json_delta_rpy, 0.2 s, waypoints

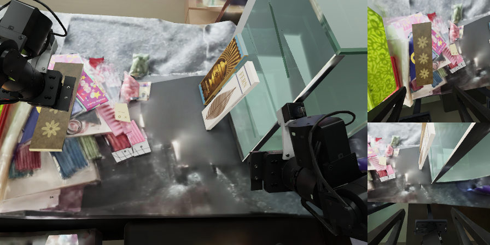R 193 -274 268, 54 -3 -84, 4 -100 6, 91. L 355 169 212, 29 -11 -95, -17 -98 6, 91. Camera -11 3 830, 44 -17 -88, -6 -99 15

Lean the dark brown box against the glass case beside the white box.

{"right": {"position": {"x": -0.1, "y": 0.0, "z": 0.1}, "grip": 1.00}, "left": {"position": {"x": -7.2, "y": 13.6, "z": -22.6}, "rotation": {"roll": 3.5, "pitch": 5.5, "yaw": 2.7}, "grip": 1.00}}
